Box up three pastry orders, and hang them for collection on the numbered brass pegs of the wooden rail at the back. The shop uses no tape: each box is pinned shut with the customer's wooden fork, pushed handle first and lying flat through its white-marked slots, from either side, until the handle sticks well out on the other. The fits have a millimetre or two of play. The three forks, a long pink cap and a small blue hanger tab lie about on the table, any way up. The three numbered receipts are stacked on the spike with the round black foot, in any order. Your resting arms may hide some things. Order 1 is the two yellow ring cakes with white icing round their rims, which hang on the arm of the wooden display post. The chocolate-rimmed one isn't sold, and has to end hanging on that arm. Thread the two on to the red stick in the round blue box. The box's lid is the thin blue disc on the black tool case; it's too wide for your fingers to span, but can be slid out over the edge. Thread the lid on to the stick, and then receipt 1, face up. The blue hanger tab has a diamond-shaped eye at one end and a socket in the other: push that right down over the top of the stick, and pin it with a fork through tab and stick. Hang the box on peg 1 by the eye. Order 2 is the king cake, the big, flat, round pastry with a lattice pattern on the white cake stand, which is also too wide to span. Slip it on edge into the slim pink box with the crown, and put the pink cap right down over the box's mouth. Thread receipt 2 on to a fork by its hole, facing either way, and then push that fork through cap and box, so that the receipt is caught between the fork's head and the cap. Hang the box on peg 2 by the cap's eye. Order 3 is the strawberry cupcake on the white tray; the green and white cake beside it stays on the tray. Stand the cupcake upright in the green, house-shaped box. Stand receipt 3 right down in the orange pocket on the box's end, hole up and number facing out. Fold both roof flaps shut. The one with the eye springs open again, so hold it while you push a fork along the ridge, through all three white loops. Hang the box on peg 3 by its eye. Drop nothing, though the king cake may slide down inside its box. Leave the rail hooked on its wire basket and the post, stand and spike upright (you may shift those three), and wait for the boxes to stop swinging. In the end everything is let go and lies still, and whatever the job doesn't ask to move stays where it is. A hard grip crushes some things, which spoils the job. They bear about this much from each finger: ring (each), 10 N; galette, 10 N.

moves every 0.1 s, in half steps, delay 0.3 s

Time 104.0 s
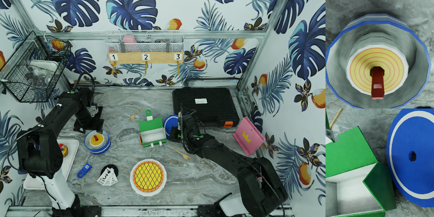C551 R507691366462570560591540511000 L411693366501600499600499496081

R488510479480456462500
R489510476479456463500
R486508473477456462500
R483508472477454462500
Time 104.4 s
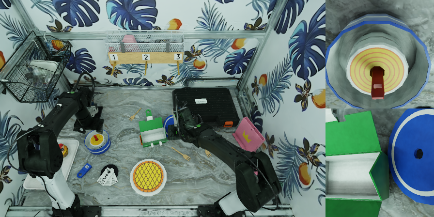C551 R506689366466581548594524526000 L411693366501600499600499496081

R485508471477456462500
R487510474480458462500
R490510477481462464500
R488508484484468470500
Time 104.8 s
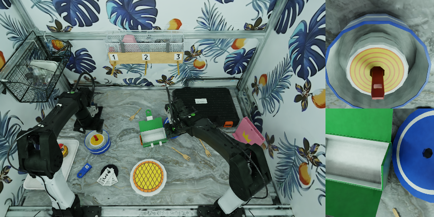C551 R503687364471589535589512543000 L411693366501600499600499496081

R487508490486472476500
R487508493489480483500
R486510496494488489500
R489512496495492494500
